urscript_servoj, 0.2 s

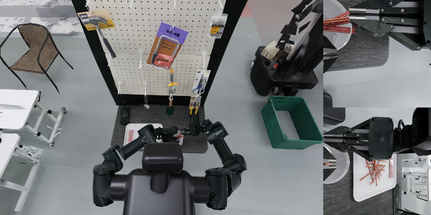R joints -25 -34 36 -70 -10 0 71, 471 -139 139, 1 82 -57, 100 -1 1, 4. L joints -33 15 -61 -76 5 26 -46, 420 -102 93, -2 -71 -70, -100 2 1, 5. Camera -160 -28 1394, 56 3 -83, 3 -100 -2
servoj([-0.4433, -0.5871, 0.6217, -1.2245, -0.1681, -0.0073, 1.2342]) # right
rq_move(246) # right
servoj([-0.5791, 0.2551, -1.0616, -1.3318, 0.0951, 0.4580, -0.8077]) # left
rq_move(243) # left

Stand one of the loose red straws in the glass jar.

servoj([-0.4530, -0.5557, 0.6364, -1.1738, -0.1514, -0.0311, 1.2235]) # right
rq_move(255) # right
servoj([-0.5901, 0.2599, -1.0738, -1.3332, 0.1006, 0.4576, -0.8032]) # left
rq_move(255) # left
